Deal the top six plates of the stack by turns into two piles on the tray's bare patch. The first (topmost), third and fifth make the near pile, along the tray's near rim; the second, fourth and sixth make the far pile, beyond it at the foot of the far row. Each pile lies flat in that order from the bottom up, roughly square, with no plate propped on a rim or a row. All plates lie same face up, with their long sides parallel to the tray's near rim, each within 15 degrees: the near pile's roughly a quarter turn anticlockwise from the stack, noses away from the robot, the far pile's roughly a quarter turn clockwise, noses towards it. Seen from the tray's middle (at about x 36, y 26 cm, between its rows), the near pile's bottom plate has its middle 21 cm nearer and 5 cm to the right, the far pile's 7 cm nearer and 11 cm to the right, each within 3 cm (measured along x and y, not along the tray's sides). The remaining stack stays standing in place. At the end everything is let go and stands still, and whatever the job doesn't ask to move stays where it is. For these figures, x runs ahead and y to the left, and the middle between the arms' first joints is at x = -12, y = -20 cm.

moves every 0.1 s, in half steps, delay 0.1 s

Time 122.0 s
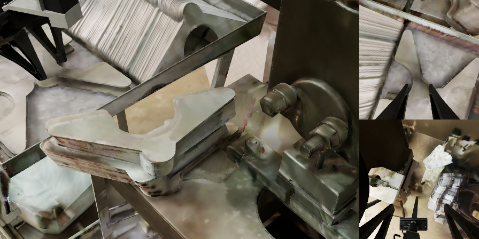C544 R607542281522589540588500452093 L462611386547584474450500413040

L505516497496506498490
L504510495
L505504497
L505500497499502498514
L505500497499502498507
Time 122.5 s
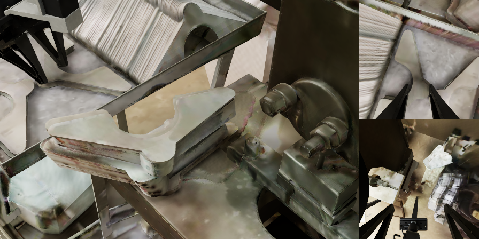C544 R607542281522589540588500452093 L462613386547584472449500414041

L505502497
L505502497
L505500497
L505500497
L505500497
L505476497499500498500
L504452495499498498500
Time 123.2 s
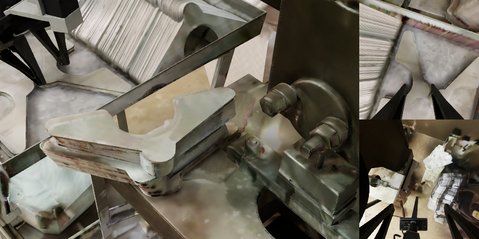C544 R607542281522589540588500452093 L462612386547584472449499414047

L499422491500486500511
L498394488502478503511
L492378482503464505506
L487376477501456506500
L483396471498450508500
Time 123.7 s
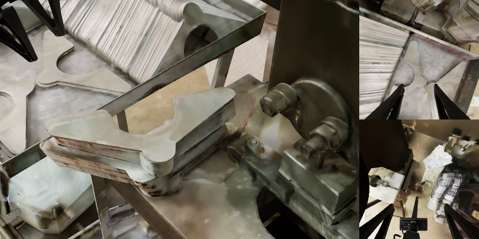C544 R607542281522589540588500452093 L461596386548585480459502409057

L482412469493446508500
L482426469492444509500
L481432472494444510500
L478436473495444512500
L477438476498444513500
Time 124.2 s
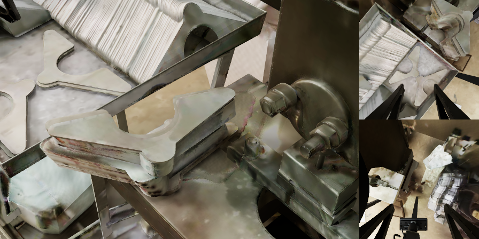C544 R607542281522589540588500452093 L459581381549587493486500401057

L475442480499444514500
L474446478499444514500
L472448479499444514500
L474450478499442514500
L480468486500458512500
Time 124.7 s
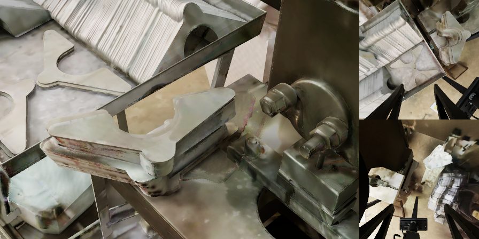C544 R607542281522589540588500452093 L456569377544589507517500401057

L484484493501472509500
L491498501500484507500
L495502503501490506500
L496502505503494505500
L496500505505496504500
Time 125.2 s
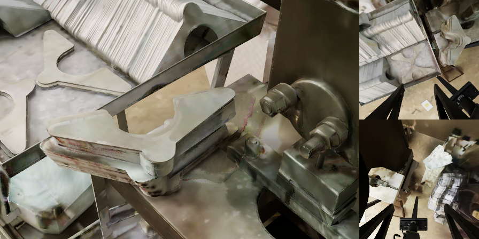C544 R607542281522589540588500452093 L454566375540591511531498405057

L498500504505498504500
L498500504505498504500
L498500504505498504500
L498500504505498504500
L498500504505498504500
L498500504505498504500
L499498505
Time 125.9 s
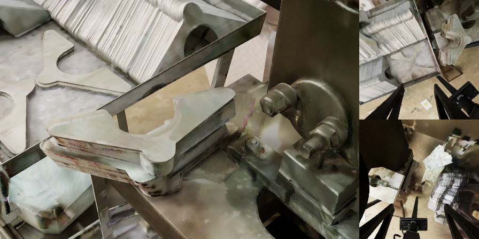C544 R607542281522589540588500452093 L454567375539591511532498405057

L500496504
L500494504
L500494504
L500494504
L500494504
L500494504
L500494504
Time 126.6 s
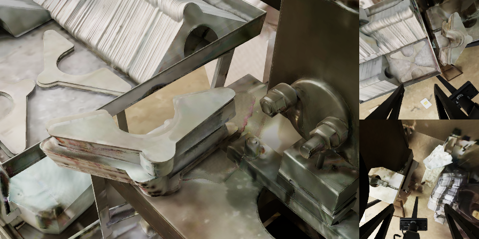C544 R607542281522589540588500452093 L454567375538592511532498405057

L500496504
hold
hold
hold
hold
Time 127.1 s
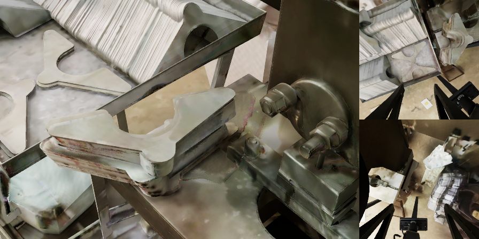C544 R607542281522589540588500452093 L454566375538592513532500405057

hold
hold
hold
hold
hold
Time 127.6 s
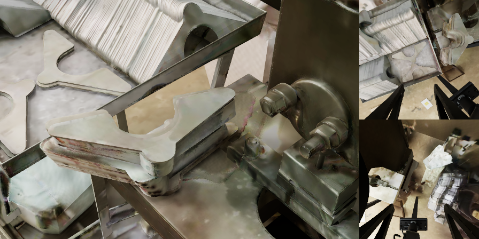C544 R607542281522589540588500452093 L454566375538592513532500405057

hold
hold
hold
hold
hold
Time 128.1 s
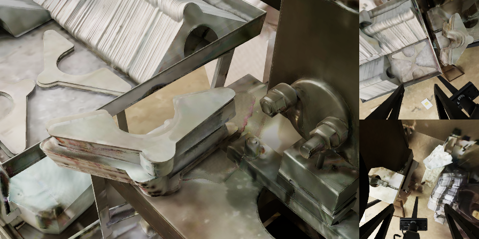C544 R607542281522589540588500452093 L454566375538592513532500405057

done
